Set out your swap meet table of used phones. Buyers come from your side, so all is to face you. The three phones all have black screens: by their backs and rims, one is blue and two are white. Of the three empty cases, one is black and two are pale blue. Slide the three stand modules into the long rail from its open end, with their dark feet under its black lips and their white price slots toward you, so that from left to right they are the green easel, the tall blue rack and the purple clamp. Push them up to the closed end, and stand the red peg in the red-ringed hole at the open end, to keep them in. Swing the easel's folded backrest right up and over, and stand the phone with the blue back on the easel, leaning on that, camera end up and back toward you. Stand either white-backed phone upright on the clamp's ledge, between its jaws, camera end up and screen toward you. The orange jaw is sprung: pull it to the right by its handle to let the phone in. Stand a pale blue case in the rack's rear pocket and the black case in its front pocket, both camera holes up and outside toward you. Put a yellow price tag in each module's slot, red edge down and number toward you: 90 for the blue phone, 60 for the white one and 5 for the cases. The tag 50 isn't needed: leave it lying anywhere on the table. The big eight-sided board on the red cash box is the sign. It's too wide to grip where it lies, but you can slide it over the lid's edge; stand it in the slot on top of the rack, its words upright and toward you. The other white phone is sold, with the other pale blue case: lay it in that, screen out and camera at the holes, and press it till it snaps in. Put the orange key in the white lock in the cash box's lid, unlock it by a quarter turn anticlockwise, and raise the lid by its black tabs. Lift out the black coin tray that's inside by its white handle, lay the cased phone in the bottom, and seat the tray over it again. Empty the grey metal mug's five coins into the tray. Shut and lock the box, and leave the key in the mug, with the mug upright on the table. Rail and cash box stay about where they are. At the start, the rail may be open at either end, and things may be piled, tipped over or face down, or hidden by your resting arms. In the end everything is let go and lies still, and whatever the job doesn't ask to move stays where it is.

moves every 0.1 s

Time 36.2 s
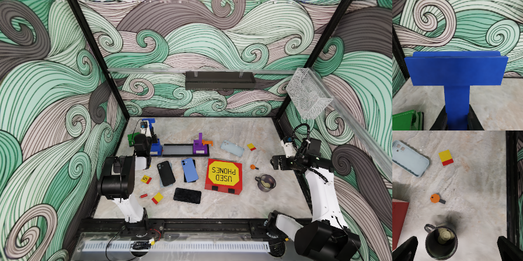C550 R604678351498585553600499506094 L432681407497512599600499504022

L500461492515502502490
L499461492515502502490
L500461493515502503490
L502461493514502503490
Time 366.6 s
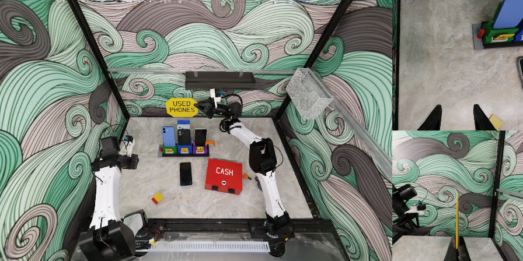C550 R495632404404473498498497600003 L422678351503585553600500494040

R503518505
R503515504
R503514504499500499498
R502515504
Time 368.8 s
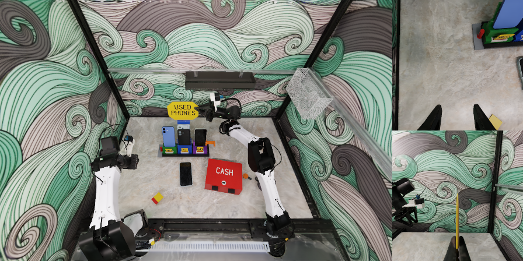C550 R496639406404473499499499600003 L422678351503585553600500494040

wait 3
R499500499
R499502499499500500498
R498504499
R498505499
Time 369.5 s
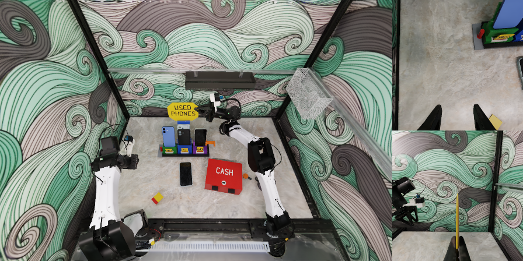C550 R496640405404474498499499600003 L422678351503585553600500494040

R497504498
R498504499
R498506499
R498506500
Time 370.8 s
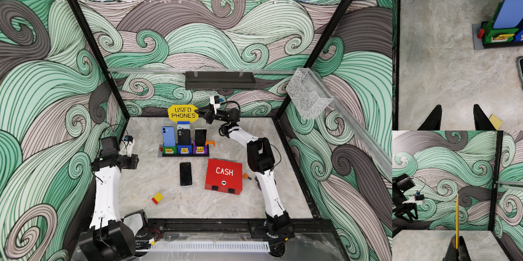C550 R496644405404474499499499600003 L422678351503585553600500494040

R499502501
R500500500
R500500501
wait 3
R500499501500500501528
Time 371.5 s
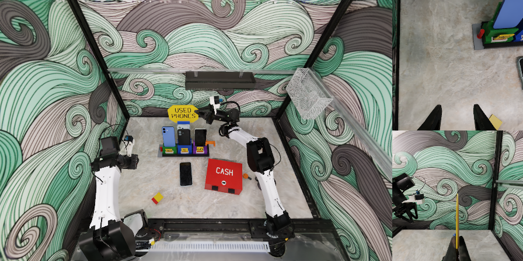C550 R496644405404474499499499600007 L422678351503585553600500494040

R500499500500500501528
R500499501500500501519
hold
hold
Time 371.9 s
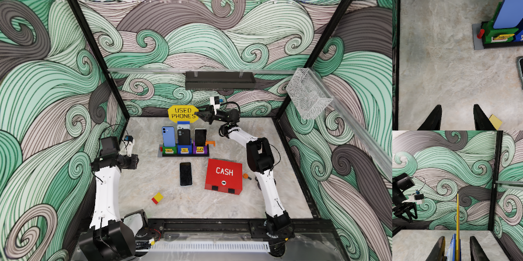C550 R496645406404473499499499600029 L422678351503585553600500494040

hold
R500497500
R500497499
R500498499
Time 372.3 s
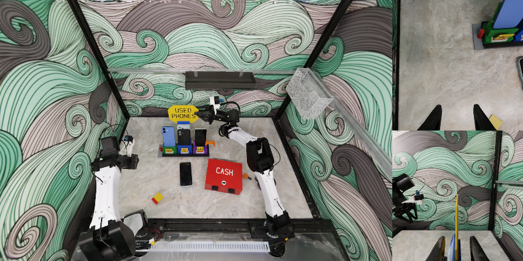C550 R496645406404473499499500600029 L422678351503585553600500494040

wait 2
R517492497
R533485494502499501500
R539484493496501501500
R543482493492503500500
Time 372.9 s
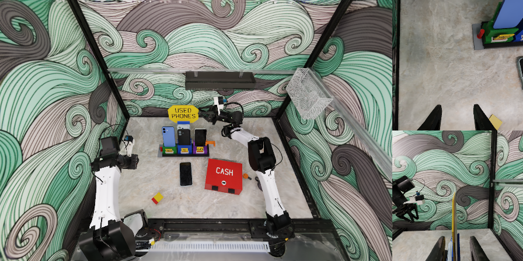C550 R503646407404472502501505600029 L422678351503585553600500494040

R537484487482505500500
R528484481475506500500
R527493477465509500500
R528504478457512500500
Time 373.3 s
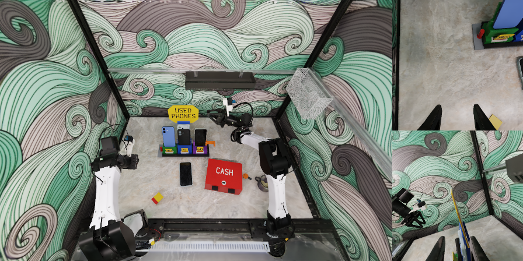C550 R513647402404476517509534593029 L422678351503585553600500494040

R533517477450515498500
R536525477446516497500
R540530474445518496500
R540534471446519495500
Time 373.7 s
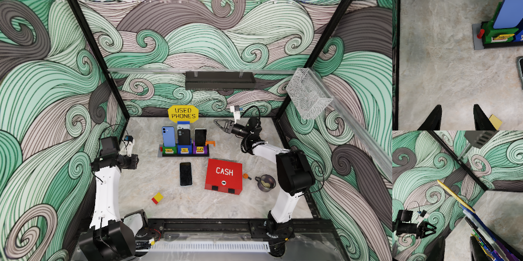C550 R524653394409495541523576560030 L422678351503585553600500494040

R538535467449518495500
R536536464451517494500
R535537463453516494500
R534537461454516494500
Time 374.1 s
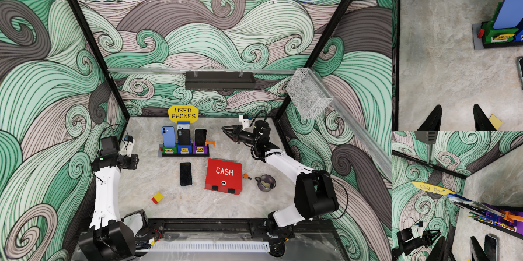C550 R534660385419522555535593515030 L422678351503585553600500494040

R533537459455516493500
R533536456456516493500
R534532455457516492500
R534524455458516492500
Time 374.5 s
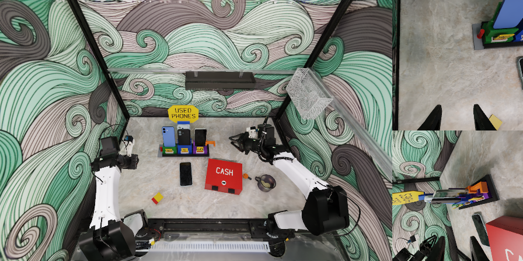C550 R545670375433552553541586468030 L422678351503585553600500494040

R534517454459516491500
R535516451459517491500
R536517447457518489505
R538518445456518488505
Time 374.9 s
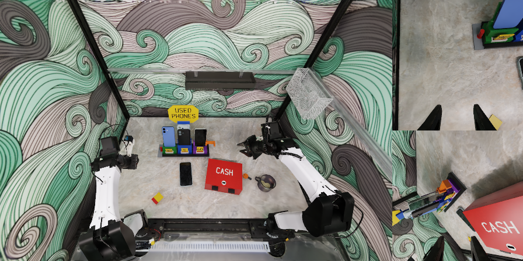C550 R555673366449576541539562432033 L422678351503585553600500494040

R538519449456518486500
R538524453456518485500
R535535460459516486500
R532542466464516488500
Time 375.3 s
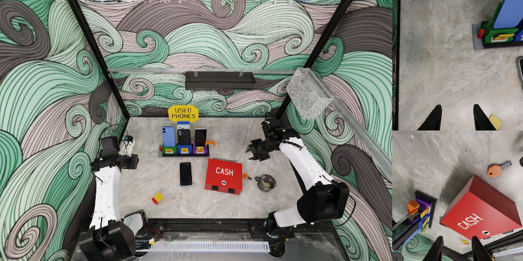C550 R566680358468593516530526408034 L422678351503585553600500494040

R523546475473512492500
R514545483481508496500
R507541485487505499505
R503536488492503501505
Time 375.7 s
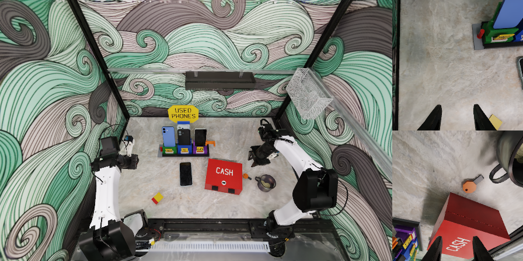C550 R572694355476597502523508403037 L422678351503585553600500494040

R500531491495501502500
R499530493496501503500
R498531493496500503500
R498532492496500503500
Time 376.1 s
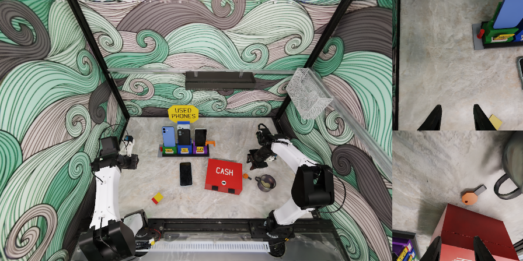C550 R572703355476597501522506403038 L422678351503585553600500494040

R498529486494500503500
R499526481493500503500
R499518482493500503500
R498511484494500503500
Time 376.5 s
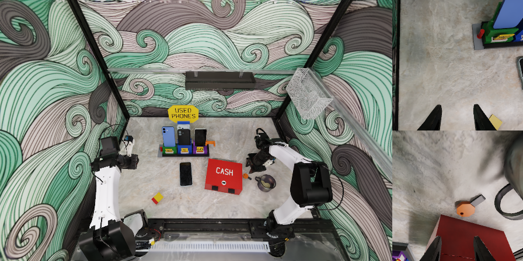C550 R573709354477597499522504402038 L422678351503585553600500494040

R498505487495500503500
R497504486495500503500
R498504485494500503500
R498504485494500503500
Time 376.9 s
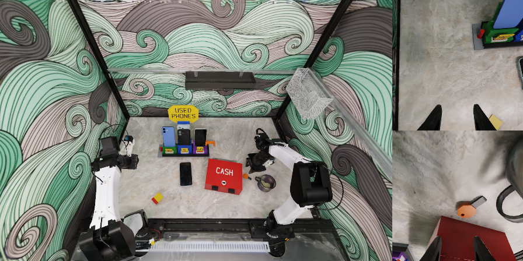C550 R573710353477597499522504402038 L422678351503585553600500494040

R497503486495500503500
R497501489496500502500
R497500492497499502500
R498498496
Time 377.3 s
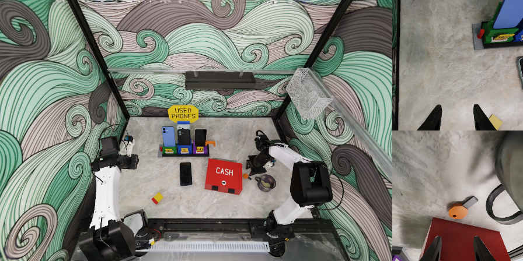C550 R573711351476597495521500402038 L422678351503585553600500494040

R498498498
hold
hold
hold
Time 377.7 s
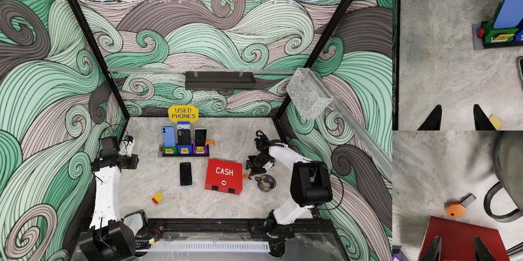C550 R572711350475597494521499402038 L422678351503585553600500494040

hold
R498509505503500500500
R495516507504500500500
R495518508504500500500
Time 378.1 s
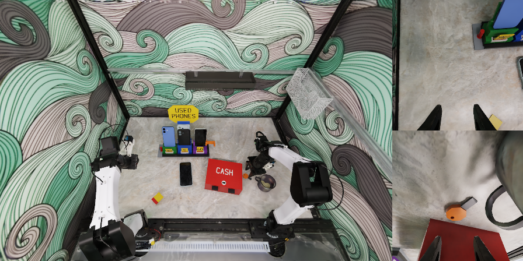C550 R572713350475597495522501402038 L422678351503585553600500494040

R496519508503500500500
R495519507
R495519504
R496516503
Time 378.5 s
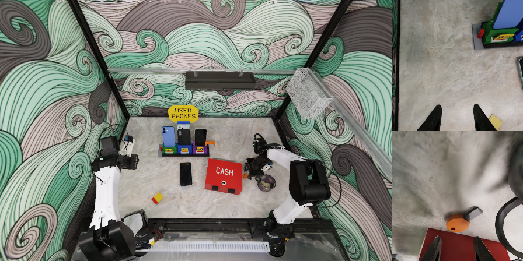C550 R571717350475597496523502403038 L422678351503585553600500494040

R497514503500501500500
R497513502
R497513500
R497513498498501500500
